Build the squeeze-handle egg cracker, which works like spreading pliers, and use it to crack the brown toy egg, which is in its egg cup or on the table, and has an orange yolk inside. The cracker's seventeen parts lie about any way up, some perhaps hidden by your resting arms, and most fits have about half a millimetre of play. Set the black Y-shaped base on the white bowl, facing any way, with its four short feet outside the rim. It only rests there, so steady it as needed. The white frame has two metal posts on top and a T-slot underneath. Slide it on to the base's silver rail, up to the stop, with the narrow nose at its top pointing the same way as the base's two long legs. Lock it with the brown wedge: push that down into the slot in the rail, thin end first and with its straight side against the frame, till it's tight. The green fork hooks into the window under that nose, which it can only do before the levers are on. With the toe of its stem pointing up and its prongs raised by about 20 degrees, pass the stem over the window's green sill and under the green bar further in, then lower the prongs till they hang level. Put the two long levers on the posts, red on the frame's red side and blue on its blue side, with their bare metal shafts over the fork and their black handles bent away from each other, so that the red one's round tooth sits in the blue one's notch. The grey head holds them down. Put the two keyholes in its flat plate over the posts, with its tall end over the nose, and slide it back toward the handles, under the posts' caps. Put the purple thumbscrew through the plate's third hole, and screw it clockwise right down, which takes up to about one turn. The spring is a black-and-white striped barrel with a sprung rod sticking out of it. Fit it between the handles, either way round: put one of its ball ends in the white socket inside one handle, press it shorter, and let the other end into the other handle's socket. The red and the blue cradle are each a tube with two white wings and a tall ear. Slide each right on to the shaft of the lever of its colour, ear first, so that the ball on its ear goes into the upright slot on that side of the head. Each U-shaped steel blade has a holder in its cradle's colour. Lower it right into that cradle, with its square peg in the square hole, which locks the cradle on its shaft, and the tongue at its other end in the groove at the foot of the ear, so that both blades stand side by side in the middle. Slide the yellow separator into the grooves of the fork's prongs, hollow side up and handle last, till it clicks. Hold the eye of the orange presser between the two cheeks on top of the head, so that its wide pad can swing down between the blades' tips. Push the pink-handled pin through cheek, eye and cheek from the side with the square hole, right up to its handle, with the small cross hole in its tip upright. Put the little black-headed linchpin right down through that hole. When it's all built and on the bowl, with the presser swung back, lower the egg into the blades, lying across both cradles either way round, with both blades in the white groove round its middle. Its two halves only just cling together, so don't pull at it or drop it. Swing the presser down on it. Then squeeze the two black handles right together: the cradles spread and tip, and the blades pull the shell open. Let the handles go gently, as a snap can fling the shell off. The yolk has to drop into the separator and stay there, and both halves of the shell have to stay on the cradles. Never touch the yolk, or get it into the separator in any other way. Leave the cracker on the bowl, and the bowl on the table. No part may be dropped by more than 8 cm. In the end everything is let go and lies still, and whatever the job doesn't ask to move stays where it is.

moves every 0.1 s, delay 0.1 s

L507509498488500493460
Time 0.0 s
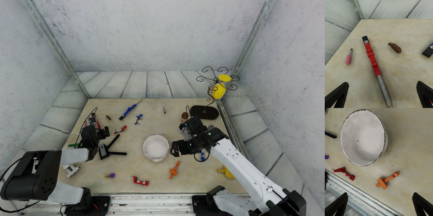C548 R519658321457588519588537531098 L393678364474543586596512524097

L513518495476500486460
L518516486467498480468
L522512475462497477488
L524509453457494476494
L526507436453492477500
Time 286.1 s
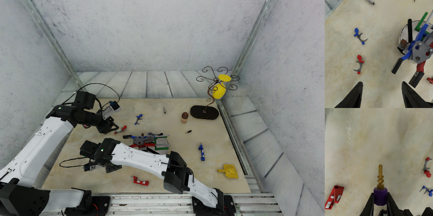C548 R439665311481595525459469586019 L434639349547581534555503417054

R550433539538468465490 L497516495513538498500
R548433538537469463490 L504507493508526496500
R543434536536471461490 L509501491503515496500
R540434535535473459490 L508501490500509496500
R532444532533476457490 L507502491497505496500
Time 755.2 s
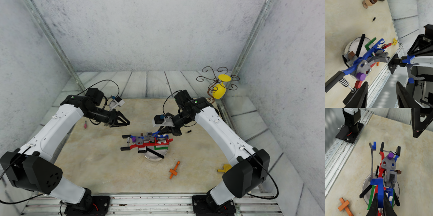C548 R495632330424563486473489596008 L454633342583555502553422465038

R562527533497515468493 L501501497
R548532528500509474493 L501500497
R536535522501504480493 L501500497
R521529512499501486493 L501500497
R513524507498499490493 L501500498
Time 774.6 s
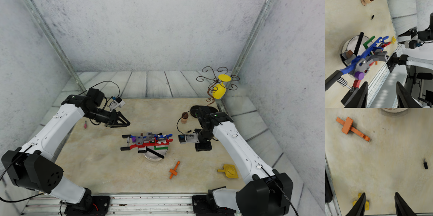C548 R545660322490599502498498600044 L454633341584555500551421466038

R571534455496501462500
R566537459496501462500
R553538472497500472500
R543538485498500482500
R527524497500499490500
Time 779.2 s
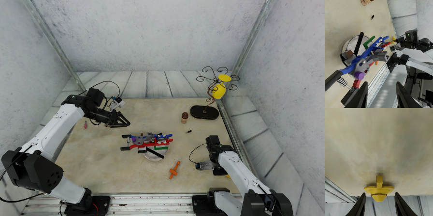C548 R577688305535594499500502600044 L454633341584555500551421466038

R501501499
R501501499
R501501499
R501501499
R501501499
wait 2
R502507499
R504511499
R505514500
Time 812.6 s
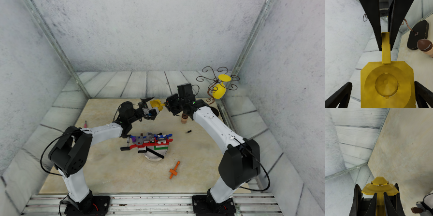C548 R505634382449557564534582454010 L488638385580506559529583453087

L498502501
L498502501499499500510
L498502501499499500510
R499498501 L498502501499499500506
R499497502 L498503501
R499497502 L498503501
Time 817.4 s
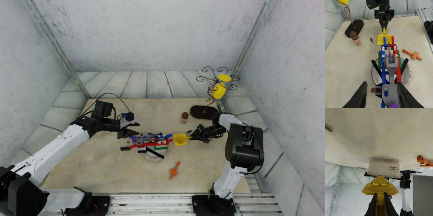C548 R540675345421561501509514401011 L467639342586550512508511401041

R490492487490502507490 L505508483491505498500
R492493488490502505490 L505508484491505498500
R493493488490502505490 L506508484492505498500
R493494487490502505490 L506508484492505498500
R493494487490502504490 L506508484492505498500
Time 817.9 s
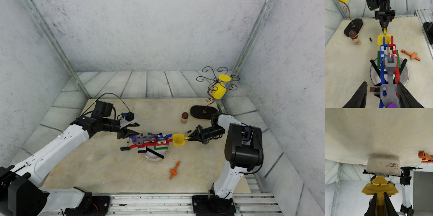C548 R538675345418558501508513401011 L467639342586550512509509401041

R494494487490502504490 L505507485492505498500
R494494487491501504490 L505506485493505498500
R494494488491501504490 L505506485493505498500
R494494488491501504490 L506507485493506498500
R494494488491501504490 L506507485493506498500
R494494488491501504490 L506507485493506498500
R494494488491501504490 L506507485493506498500
R494494488491501504490 L505507485493505498500
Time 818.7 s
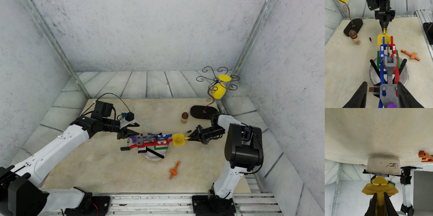C548 R538675344418557501508513401011 L467639341586550511509508401041

R494494488491501504490 L504507487493504499500
R494495488491501503490 L503507491495503499500
R496497490493501503490 L503505493496503500500
R497498493495501502490 L503505493497503500500
R499498496497501501490 L503504494497502500500
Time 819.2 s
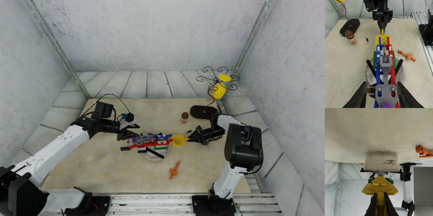C548 R537674342416555498507507401011 L467640339586550508507504400041

R499498497 L503504495497502500500
R499499497 L503504495497502500500
R499499497 L503504495497503500500
R499499497 L503504495497503500500
R500498498 L503504495497502500500
R499498498 L503503496498502499500
R500498498 L503503496498502499500
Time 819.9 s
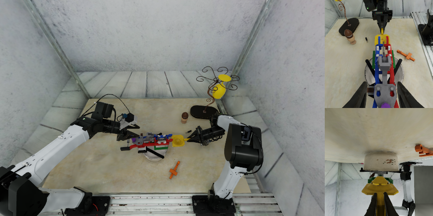C548 R537674342416555498507506400011 L467640339586550508507503400041

R500498498 L506504496498503500500
R500498498 L509505496498503500500
R500498498 L511506496498503500500
R500498498 L510506497498502500500
R500498498 L507506499
R500499499 L504507500
L503508500
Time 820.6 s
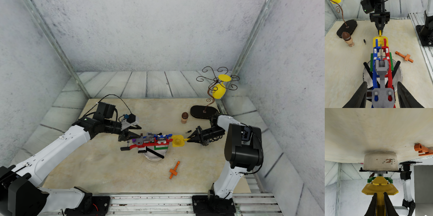C548 R537673341416554497507505400011 L470640338587549506505504400041

L503508500
L503508500
L503508500
L503508500
L503508500
L502508500
L501506500
L500503500
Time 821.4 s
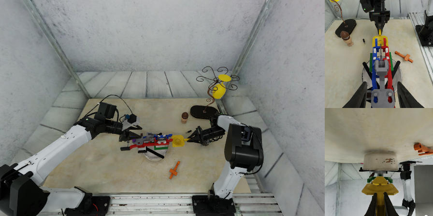C548 R537673341416554497506505400011 L470641338587550505504502400041

hold
hold
L508506501
L514509501
L517511502
L515510505
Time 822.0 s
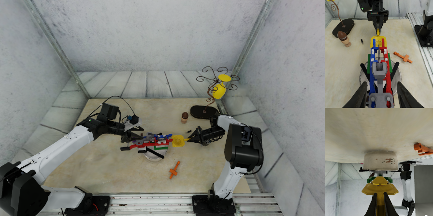C548 R537673341416554497506505400011 L473643337587549503503501400041

L512507507
L509505507
L508505506
L505504506
L505505505
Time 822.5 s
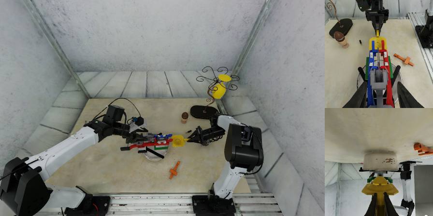C548 R537673341416554497506505400011 L478646337587549503503501400041

L506505505
L507505505
L504504505
L501503505
L500502504
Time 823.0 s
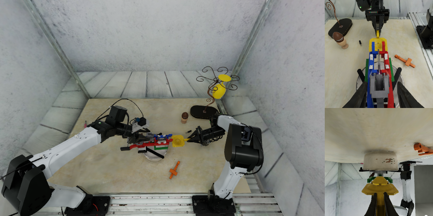C548 R537673341416554497506505400011 L480647338587549503503501400041

L500501503
L499501503
L499501503
L499501503
L499501503
L500501503
L500501503
L500501502
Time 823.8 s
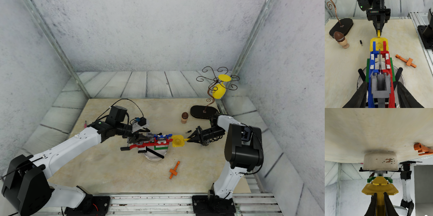C548 R537673341416554497506505400011 L480647338587550504504501400041

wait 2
L500502501
L501504501
L501504501
L501503501
hold
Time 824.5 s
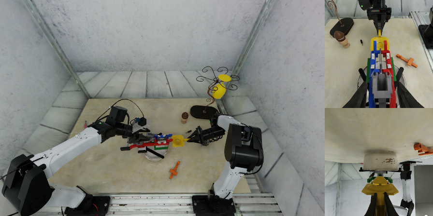C548 R537673341416554497506505400011 L480648338587550504504502400041

hold
hold
L500500500500500500460
L500500500500500500460
L499500500500500500477
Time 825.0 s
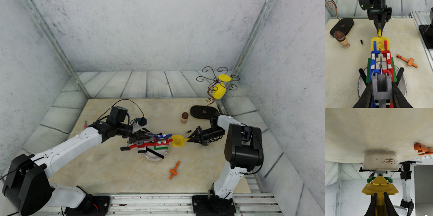C548 R537673341416554497506505400011 L480648339587550505504502400024

L500500500500501500476
L500500500500501500476
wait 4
R497501500
R494502500499499501490
R492503500
R490503501499498502490
R490504501498499503490
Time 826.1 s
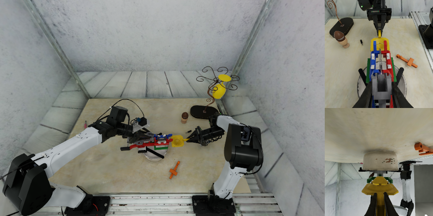C548 R535673341416554497507505400011 L480648339587550504504501400025

R493504500
R496505500
R498506500
R498506500
R498506500
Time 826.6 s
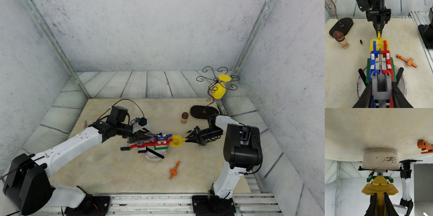C548 R534673341415552497507506400011 L480648338587550504504501400025

R498506500
R498506500
R498506499
R499505500
R499503500
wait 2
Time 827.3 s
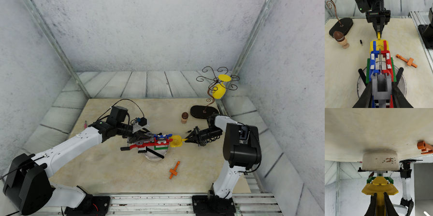C548 R533674341415552496507504400011 L480648338587550504503501400025

R497501499
R494501499
R491501498500499500490
R491499499
R493498500
R496497501
R499496501
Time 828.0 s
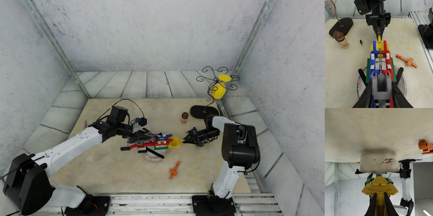C548 R530675341415552494508502400011 L480648338587550504503501400025

R500495501
R500495501
R500495501
R500495501
R500495500
R500495500
R500495500
R500495500
R500495500
R500495500
R500497500
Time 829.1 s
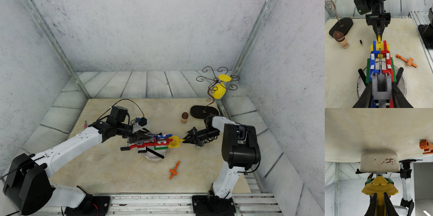C548 R530675341415552495508503400011 L480648338587550504503501400025

hold
hold
hold
R500500500
R499500500
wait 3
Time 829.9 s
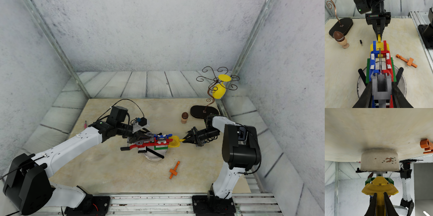C548 R530674341415552495508504400011 L480648338587550504503501400025

hold
R499499500
R498499500
R495499500
R493499500
R494500500
R494500501
